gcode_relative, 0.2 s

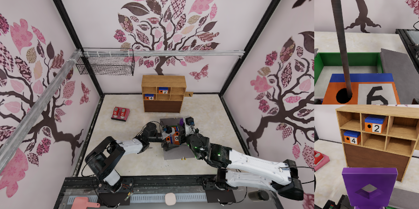R 234 -65 293, 92 32 -24, 33 -95 0, 20. L 220 -54 160, 3 -98 -20, -100 -4 1, 93. Camera -112 77 890, 64 -2 -77, -2 -100 1

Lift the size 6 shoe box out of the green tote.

T1 G91 G1 X0.0 Y0.0 Z0.0 A0.0 B0.0 C0.0 S15.3
T2 G91 G1 X-0.2 Y0.7 Z-0.1 A-0.2 B0.0 C0.0 S93.6
